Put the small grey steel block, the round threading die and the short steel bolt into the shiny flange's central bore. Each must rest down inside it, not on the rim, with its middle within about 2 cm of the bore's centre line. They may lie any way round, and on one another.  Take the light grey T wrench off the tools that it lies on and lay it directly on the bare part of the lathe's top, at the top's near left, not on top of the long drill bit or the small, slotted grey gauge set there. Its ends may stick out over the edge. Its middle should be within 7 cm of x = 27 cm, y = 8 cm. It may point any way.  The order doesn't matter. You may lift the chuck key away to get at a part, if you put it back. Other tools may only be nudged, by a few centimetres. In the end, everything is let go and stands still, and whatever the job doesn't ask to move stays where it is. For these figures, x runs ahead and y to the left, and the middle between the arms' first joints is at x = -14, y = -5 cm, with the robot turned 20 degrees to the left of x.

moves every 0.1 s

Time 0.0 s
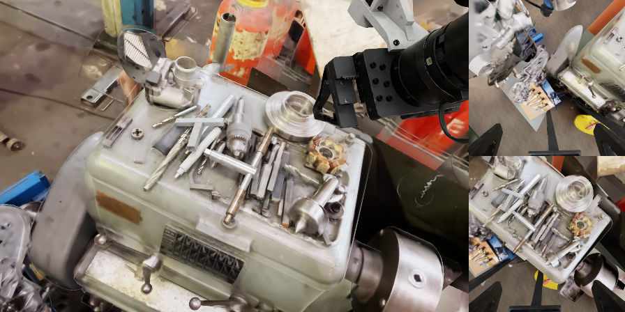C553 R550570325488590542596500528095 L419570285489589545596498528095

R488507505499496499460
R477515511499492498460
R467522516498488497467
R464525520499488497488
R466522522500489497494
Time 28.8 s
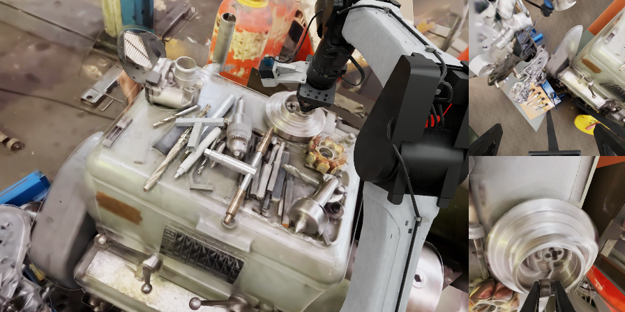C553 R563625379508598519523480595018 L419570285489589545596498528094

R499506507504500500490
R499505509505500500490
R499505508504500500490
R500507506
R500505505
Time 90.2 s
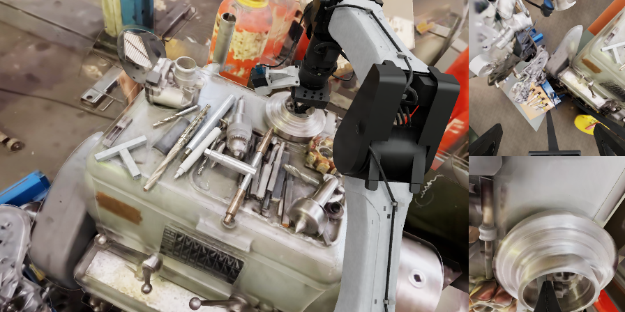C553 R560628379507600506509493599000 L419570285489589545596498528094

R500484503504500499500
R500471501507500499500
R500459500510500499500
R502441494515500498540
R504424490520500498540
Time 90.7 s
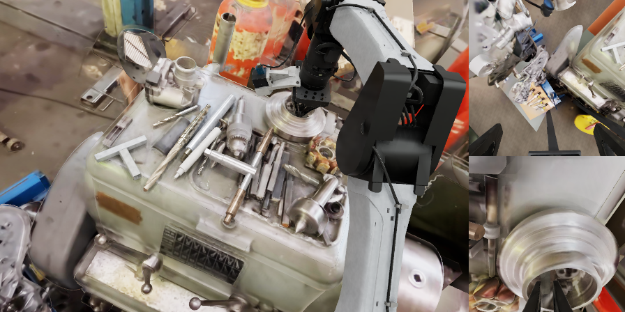C553 R561627378508599507509492599014 L419570285489589545596498528094

R504427494519500498530
R503434489515500498506
R504446493514500498500
R503460493511500498500
R502462497511500499500
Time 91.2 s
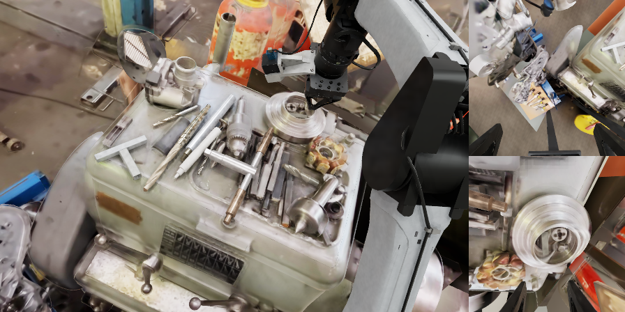C553 R562613374509598519509480598044 L419570285489589545596498528094

R501464501511500499500
R500467501509500499500
R499468500509500499500
R500468500509500499500
R499470500508500499500
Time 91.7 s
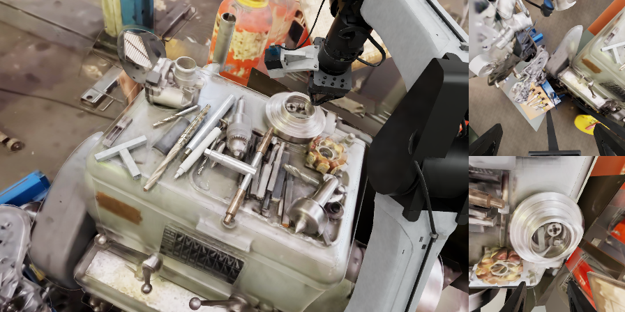C553 R562608375509597524509475596044 L419570285489589545596498528094

R499477500506499499500
R499488500503500499500
R500497501
hold
hold
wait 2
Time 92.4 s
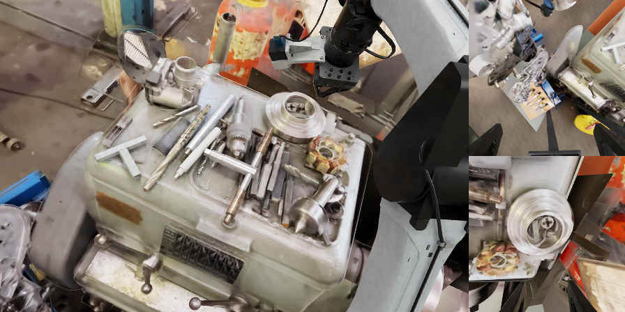C553 R563604375510595528509471595044 L419570285489589545596498528094

hold
R499502500
R499503500
R499503499
R499503499
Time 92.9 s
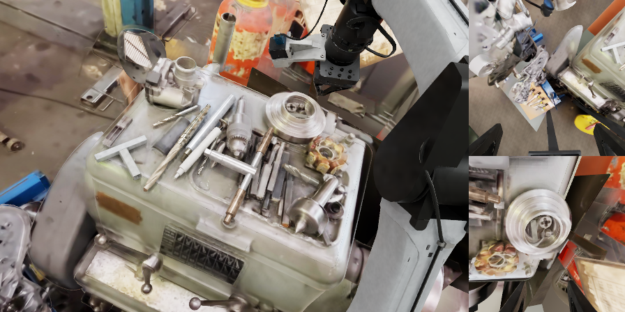C553 R563603375510595529509470595044 L419570285489589545596498528094

R499503499
R499503499
R499503500
R499503500
R500503500
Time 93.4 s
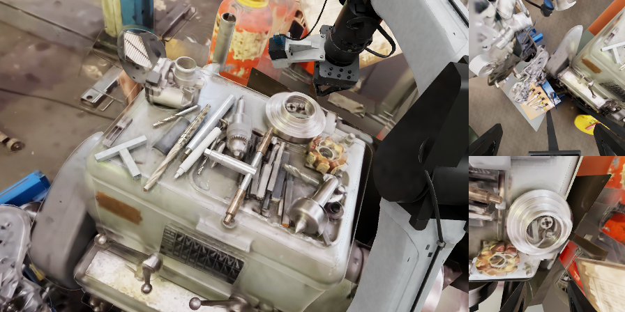C553 R563603375510595528509471595044 L419570285489589545596498528094

R500502500
hold
hold
hold
hold
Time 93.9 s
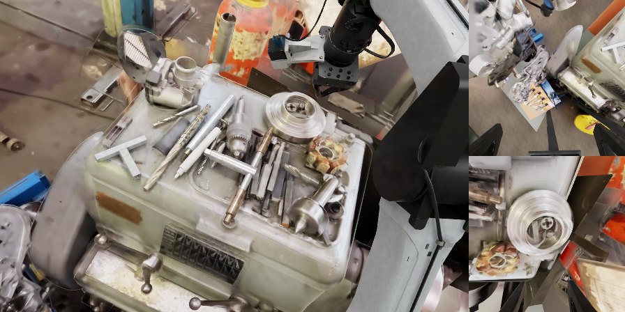C553 R563604375510596528509471595044 L419570285489589545596498528094

hold
hold
hold
hold
hold
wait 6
done
